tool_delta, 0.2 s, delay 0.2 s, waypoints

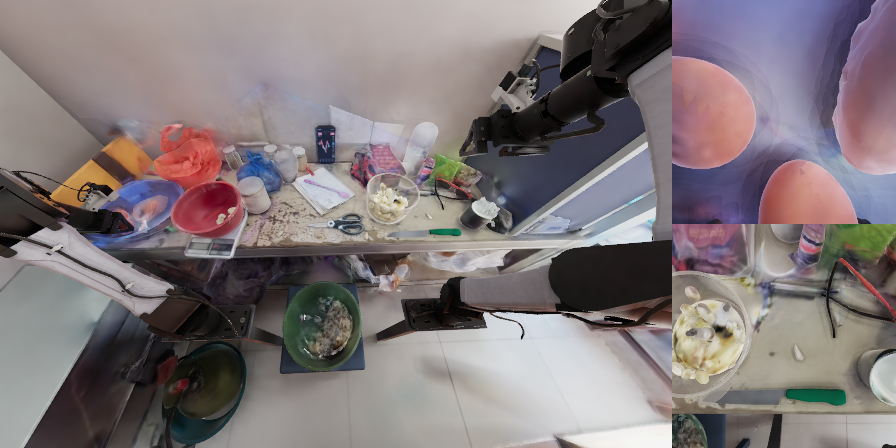R 339 242 377, -2 86 51, 100 1 3, 92. L -694 523 341, -1 94 33, 100 0 3, 61. Camera 555, 2 82 58, 100 -2 0

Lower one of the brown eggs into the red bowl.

R500500500 L500508512499499500491
